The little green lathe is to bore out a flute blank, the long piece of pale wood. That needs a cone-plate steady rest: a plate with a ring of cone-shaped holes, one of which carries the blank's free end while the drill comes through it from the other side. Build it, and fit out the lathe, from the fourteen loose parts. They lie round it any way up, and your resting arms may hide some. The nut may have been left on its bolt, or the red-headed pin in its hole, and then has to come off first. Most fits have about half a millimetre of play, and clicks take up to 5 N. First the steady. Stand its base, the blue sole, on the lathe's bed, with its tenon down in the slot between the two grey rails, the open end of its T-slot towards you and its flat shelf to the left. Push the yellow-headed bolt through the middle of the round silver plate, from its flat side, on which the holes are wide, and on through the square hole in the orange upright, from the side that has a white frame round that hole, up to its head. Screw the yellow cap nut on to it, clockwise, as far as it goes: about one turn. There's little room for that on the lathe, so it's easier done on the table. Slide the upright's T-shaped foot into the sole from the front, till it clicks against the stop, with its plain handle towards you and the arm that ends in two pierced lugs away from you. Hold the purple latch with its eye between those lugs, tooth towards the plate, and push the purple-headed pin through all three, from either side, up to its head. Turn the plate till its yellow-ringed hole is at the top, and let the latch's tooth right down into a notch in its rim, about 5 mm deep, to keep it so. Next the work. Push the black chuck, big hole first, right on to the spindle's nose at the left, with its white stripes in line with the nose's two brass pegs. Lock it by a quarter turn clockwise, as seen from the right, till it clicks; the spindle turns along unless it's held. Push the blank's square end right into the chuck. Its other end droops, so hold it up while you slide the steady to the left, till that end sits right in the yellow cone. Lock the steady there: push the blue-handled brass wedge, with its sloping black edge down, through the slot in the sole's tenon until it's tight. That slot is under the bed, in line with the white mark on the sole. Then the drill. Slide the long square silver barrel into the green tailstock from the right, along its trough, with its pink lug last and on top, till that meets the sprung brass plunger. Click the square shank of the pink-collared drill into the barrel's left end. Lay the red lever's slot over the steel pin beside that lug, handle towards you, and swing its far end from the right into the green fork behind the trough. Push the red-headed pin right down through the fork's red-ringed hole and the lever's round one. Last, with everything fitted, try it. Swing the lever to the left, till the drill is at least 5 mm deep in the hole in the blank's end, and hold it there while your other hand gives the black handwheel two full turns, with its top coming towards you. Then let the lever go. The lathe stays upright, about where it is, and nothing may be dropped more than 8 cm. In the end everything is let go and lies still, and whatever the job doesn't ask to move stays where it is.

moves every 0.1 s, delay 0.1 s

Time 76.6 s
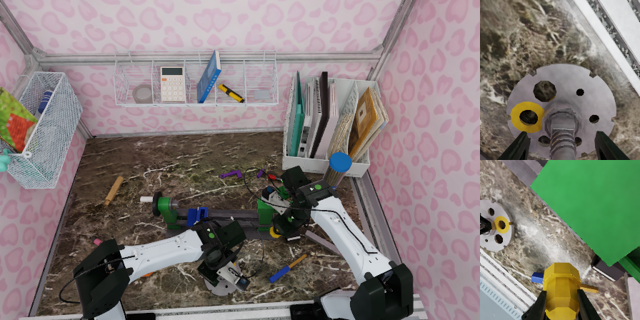C555 R531709328471596500573522565028 L487735303513598488438499421060

L483455504501494498500
L472453503500488498500
L468460500499481499500
L470468497498477499500
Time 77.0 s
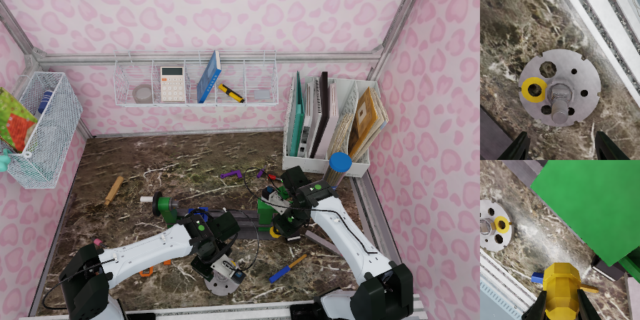C555 R531709328471596500573522565028 L482723304515598490443500418060

L475480494497474500500
L476490493495473502500
L477494493495472503500
L479495494495471502500
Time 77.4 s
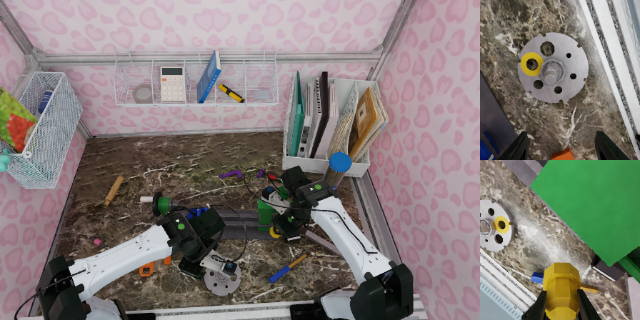C555 R531709328471596500573522565028 L476717303517598491463498407060

L480495495496471501500
L480495496496470501500
L482495497496470501500
L483497497496471501500
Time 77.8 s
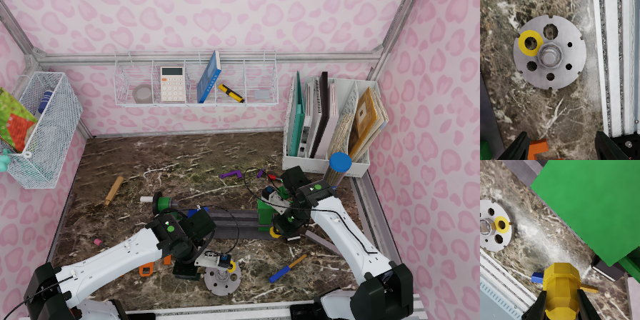C555 R531709328471596500573522565028 L470716302517598492489493401060

L483498497496471502495
L483498497496471502495
L483498498497471502500
L483499498497470501500
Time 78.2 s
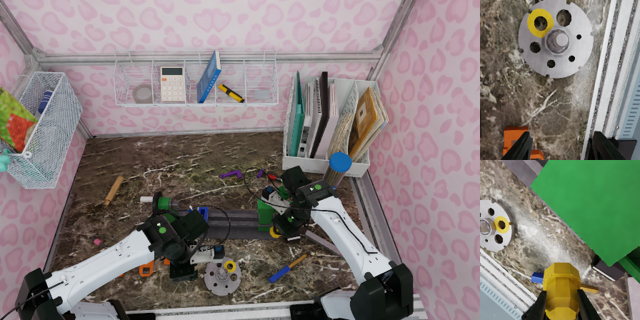C555 R531709328471596500573522565028 L466716301517598492516489402056

L483500499497470501500
L484500499497470502500
L484500500497471502500
L484501500497471502500
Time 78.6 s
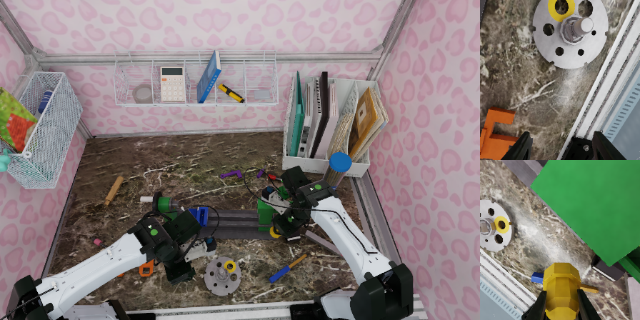C555 R531709328471596500573522565028 L462716300516598492542486410056

L484501500497471502495
L484501500497471502495
L484501500497471502500
L484502500497471502500
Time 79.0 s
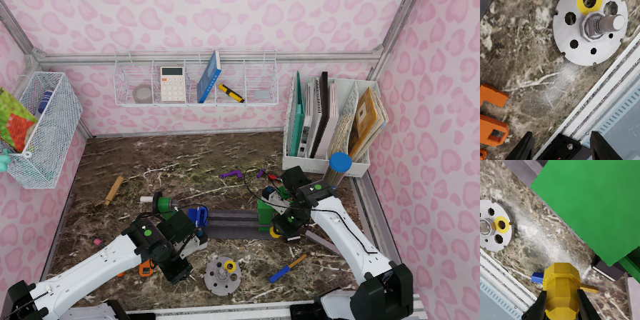C555 R531709328471596500573522565028 L458716300516598492564484425051

L484502500497471502500
L484502500497471502500
L484502501497471502495
L484502501498471502495
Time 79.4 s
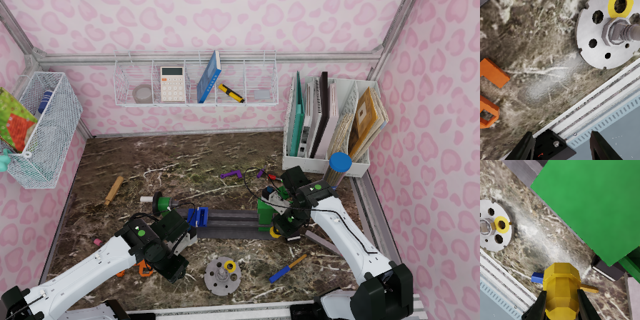C555 R531709328471596500573522565028 L454717300516598492582483446050

L484502501498471502500
L484503501497471502500
L484503501497471502500
L485504501497471503500
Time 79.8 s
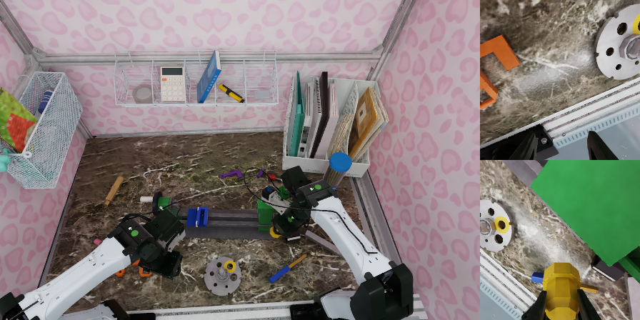C555 R531709328471596500573522565028 L450717300516598493594483471047

L485503500497472503500
L484503501497472502500
L483503501497471502500
L483503501497471503500
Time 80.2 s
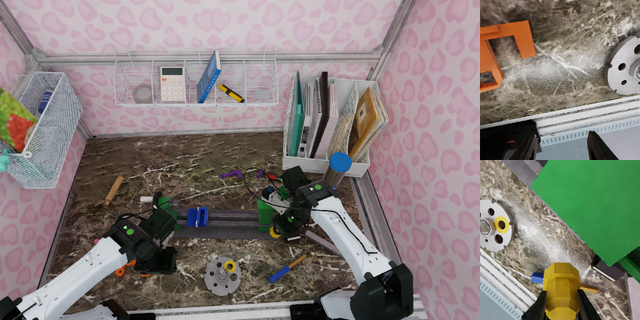C555 R531709328471596500573522565028 L447718301516598492599484497047

L483503500497472503500
L483504501497472503500
L482504501497472503500
L482504501497472503500
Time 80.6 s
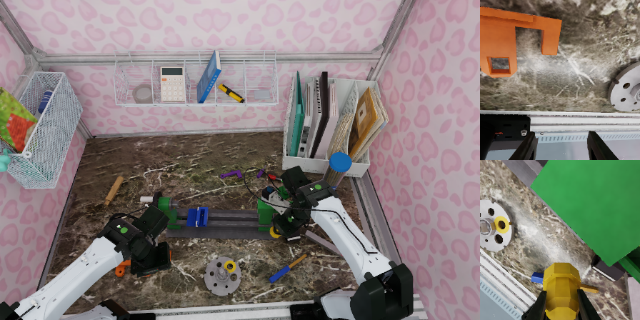C555 R531709328471596500573522565028 L443719302516598493596487525047

L482504501497472503500
L481504500497472503500
L481503501497472503500
L481503501497472502500
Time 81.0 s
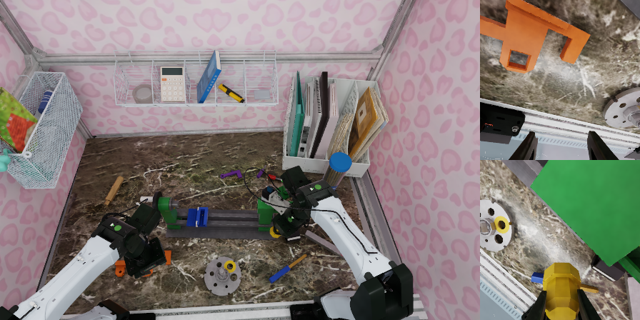C555 R531709328471596500573522565028 L439720303516598493586490550047

L481504501497472502500
L480504500496472502500
L480504500496473502500
L480504500496473502500
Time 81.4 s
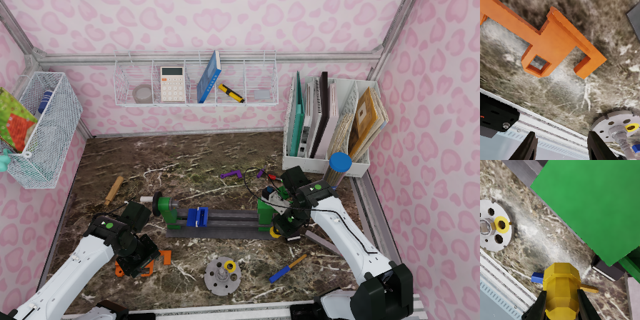C555 R531709328471596500573522565028 L434720305516598494569493572047

L480504500496473502500
L479504500496473502500
L478504500496474501500
L478505499495476501500
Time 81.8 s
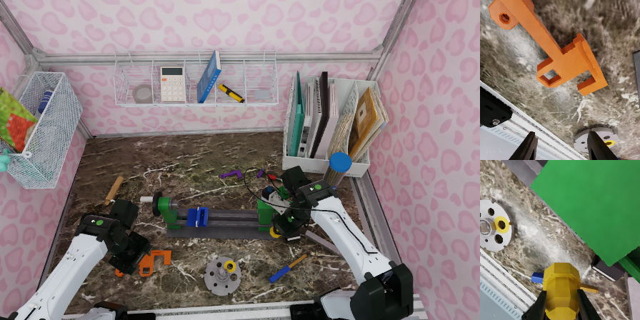C555 R531709328471596500573522565028 L428721308517598496547496588047

L483505498496481501500
L486505496496485500500
L489504496496488500500
L489505496496490500500
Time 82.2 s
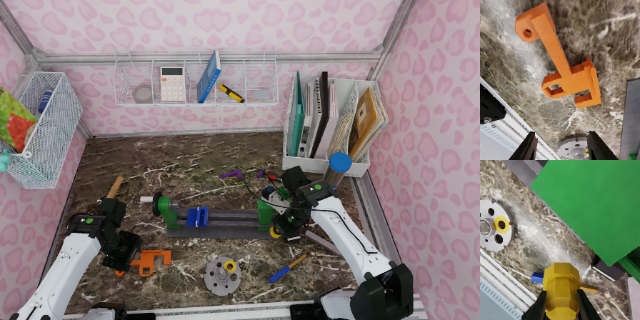C555 R531709328471596500573522565028 L422721309517598497530498596047

L490505496497491500500
L491504496497491500500
L491503496498491500500
L493503496498493500500
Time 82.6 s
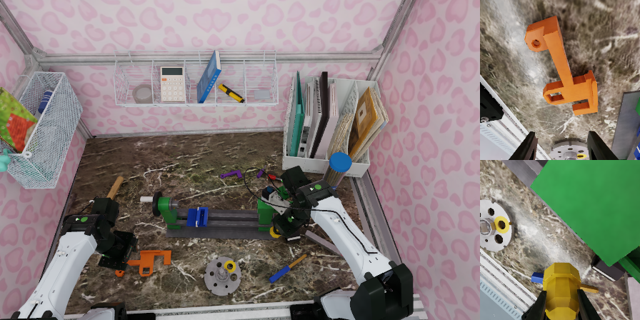C555 R531709328471596500573522565028 L419722310517598497521499598047

L495503496498495500500
L498503495498497500500
L499503495498498500500
L499503495
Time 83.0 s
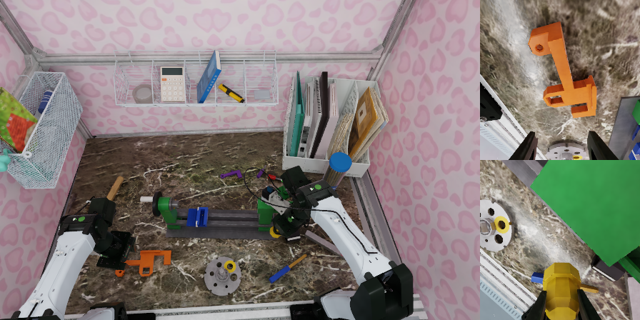C555 R531709328471596500573522565028 L418722310517598497518500598047

L499503495
L499503495
L499501496
L500500498
hold
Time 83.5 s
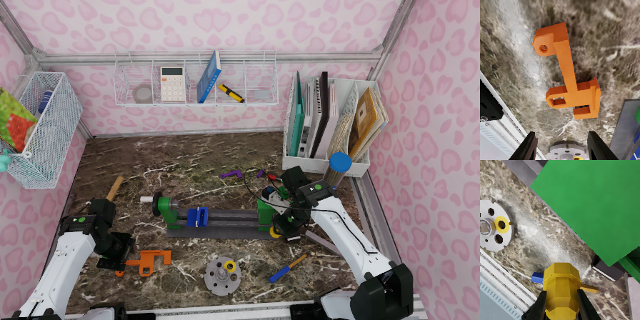C555 R531709328471596500573522565028 L418723309517598496516501599047

hold
L489501501500493499500
L480502504499488499500
L476503505499486499500
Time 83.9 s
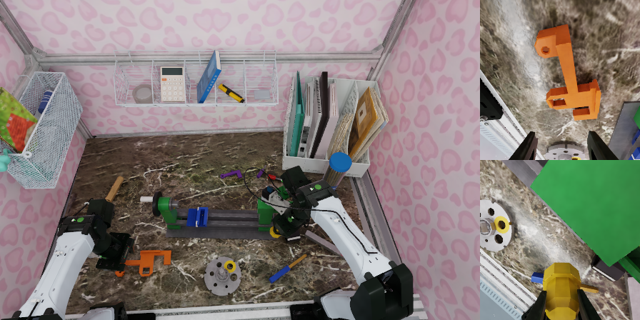C555 R531709328471596500573522565028 L416723309518598496511502599046

L480505505500491499500
L485506505500495499500
L488507506501498499500
L490507506501500499500
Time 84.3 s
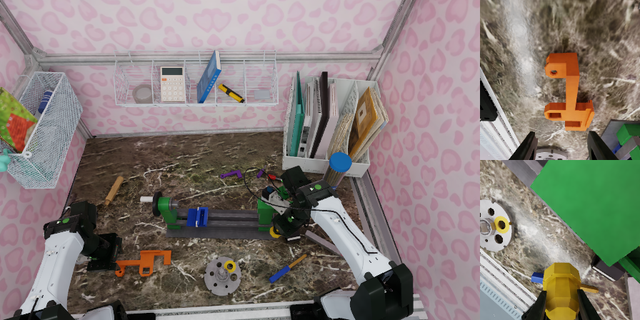C555 R531709328471596500573522565028 L409724309519598497496503600046

L492507506502500499500
L492506506502500499500
L492506506502500499500
L492506506502500499500
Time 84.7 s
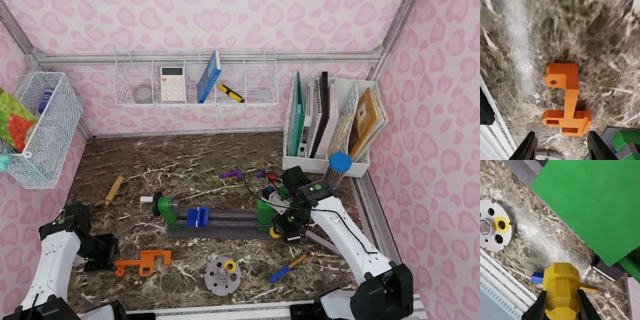C555 R531709328471596500573522565028 L406725309520598498492503600046

L494505506
L497504506
L499503506502503499500
L499502505
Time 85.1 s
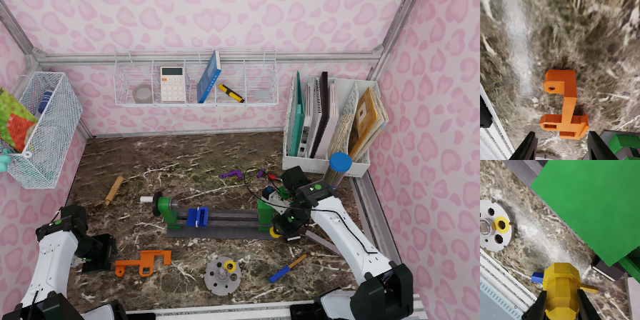C555 R531709328471596500573522565028 L404726309520598499491503600046

L499502504
L499502504
L500502504
L500501503
